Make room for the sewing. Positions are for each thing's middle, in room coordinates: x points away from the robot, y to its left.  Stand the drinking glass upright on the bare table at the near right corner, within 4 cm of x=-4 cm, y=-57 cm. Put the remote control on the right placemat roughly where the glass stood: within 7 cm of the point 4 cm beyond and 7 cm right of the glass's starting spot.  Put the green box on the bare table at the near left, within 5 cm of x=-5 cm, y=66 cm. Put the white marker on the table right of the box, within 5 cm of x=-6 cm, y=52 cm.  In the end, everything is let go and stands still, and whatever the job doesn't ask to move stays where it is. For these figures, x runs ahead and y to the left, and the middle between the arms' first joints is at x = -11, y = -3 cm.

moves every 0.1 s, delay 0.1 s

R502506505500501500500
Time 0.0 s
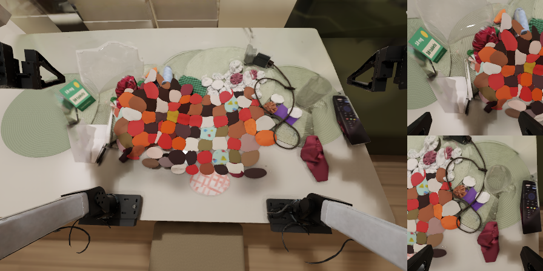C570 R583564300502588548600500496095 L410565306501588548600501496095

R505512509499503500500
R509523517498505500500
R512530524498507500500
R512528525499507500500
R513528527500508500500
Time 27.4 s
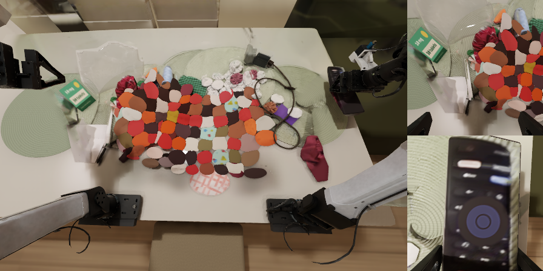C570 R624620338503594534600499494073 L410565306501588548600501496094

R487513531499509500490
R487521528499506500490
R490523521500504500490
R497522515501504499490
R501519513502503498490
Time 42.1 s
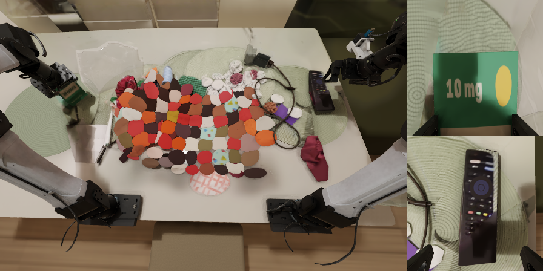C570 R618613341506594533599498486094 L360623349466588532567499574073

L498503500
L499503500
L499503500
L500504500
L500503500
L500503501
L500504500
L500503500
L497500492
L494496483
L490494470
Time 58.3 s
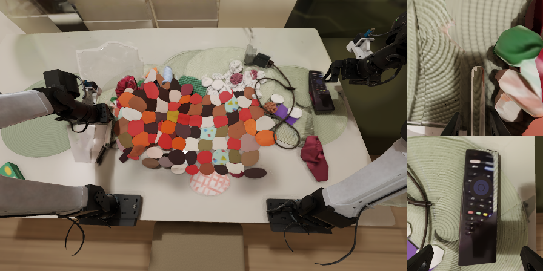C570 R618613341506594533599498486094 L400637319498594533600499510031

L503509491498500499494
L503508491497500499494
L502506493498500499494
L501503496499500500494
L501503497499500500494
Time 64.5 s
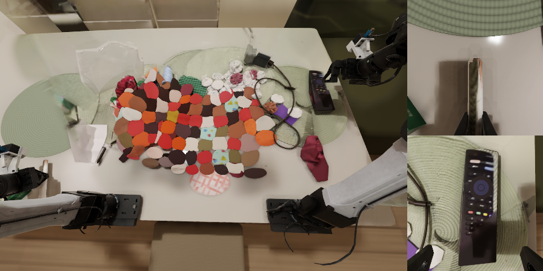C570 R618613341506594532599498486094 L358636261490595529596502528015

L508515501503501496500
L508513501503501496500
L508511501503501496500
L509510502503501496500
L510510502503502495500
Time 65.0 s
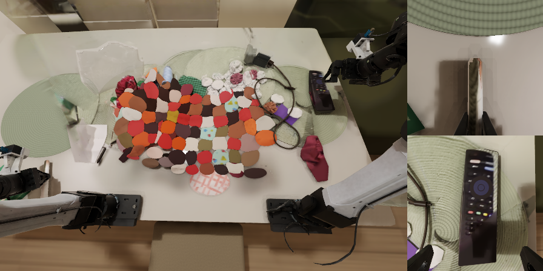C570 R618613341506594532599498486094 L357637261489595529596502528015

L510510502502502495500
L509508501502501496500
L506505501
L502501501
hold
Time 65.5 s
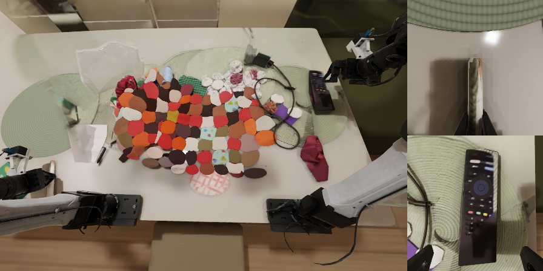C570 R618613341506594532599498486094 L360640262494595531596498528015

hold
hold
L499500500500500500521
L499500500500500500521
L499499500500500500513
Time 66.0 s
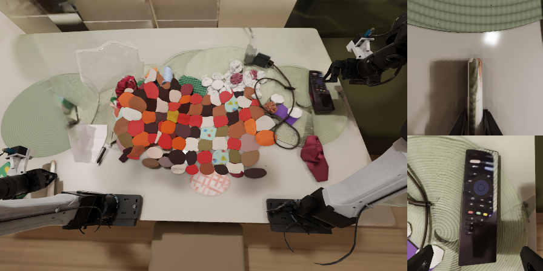C570 R618613341506594532599498486094 L360640262494595531596497527035

hold
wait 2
L498492499
L498484498
L499467497
L501452496
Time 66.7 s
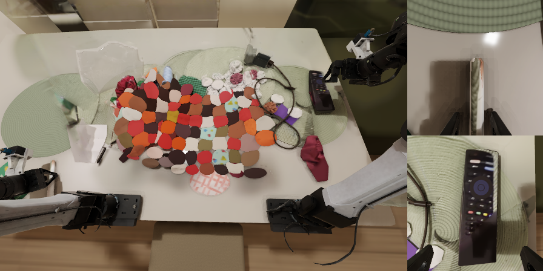C570 R618613341506594532599498486094 L359637261494595531596497528035

L504443495500501501540
L509442494500501499540
L514456494499501496540
L517468495499500494520
L516483497499500494511
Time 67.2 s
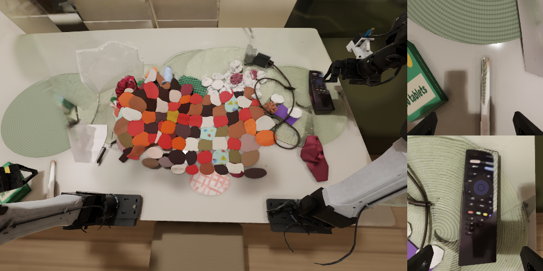C570 R618613341506594532599498486094 L356617260489594532596502527093

L514491498499500496500
L509494499
L506494499
L504494499
L503494500
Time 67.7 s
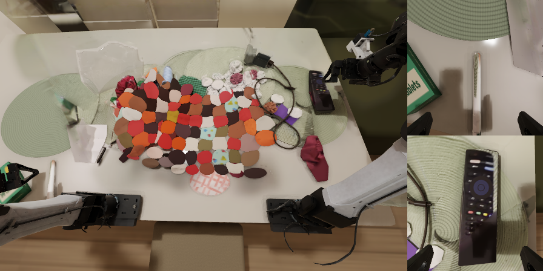C570 R618613341506594532599498486094 L359616260493595531596498528093

L502495500
L501497500
hold
hold
hold
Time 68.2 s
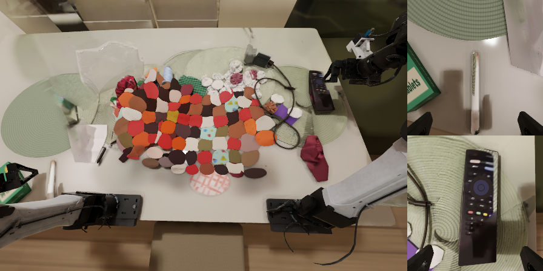C570 R618613341506594532599498486094 L360615259493595531596498528093

hold
hold
hold
hold
hold
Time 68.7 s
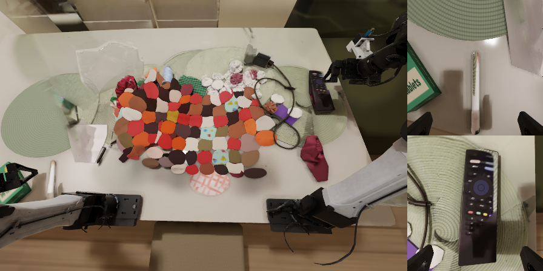C570 R618613341506594532599498486094 L360615259493595531596498528093

hold
hold
hold
hold
hold
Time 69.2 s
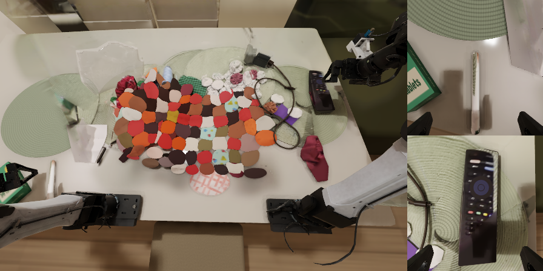C570 R618613341506594532599498486094 L360615259493595531596498528094

done
